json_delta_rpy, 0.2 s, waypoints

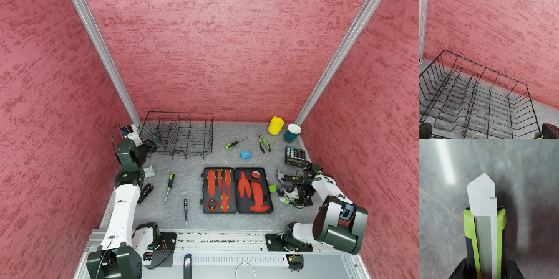R 179 -386 36, -3 -2 -100, 99 -10 -3, 34. L 368 330 312, 98 -4 -21, 5 -90 43, 99. Camera -113 58 898, 62 0 -78, 1 -100 1

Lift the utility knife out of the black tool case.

{"right": {"position": {"x": 5.1, "y": 0.4, "z": -6.4}, "rotation": {"roll": 0.5, "pitch": -1.5, "yaw": 1.0}, "grip": 0.00}, "left": {"position": {"x": 0.0, "y": 0.0, "z": 0.2}}}
